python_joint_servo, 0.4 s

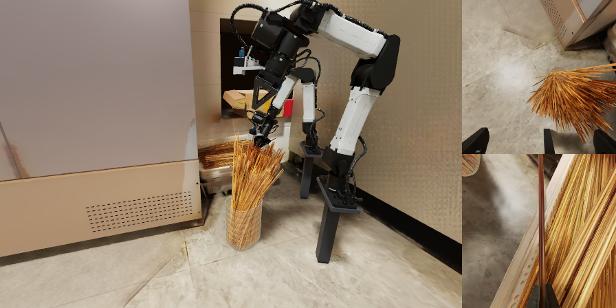R joints -17 98 34 -7 -29 -67, 301 -239 280, 41 37 -83, 79 -60 13, 5. L joints 12 78 98 -83 6 12, 280 274 605, 46 -1 -89, -2 -100 0, 94. Camera 252 908 681, 15 -92 -35, -99 -16 0
right.servo_j([-0.300, 1.711, 0.594, -0.123, -0.499, -1.174])
right.gripper.move(0.005)
left.servo_j([0.211, 1.360, 1.711, -1.456, 0.099, 0.204])
left.gripper.move(0.094)

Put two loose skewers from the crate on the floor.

right.servo_j([-0.103, 1.686, 0.498, -0.166, -0.431, -1.217])
right.gripper.move(0.001)
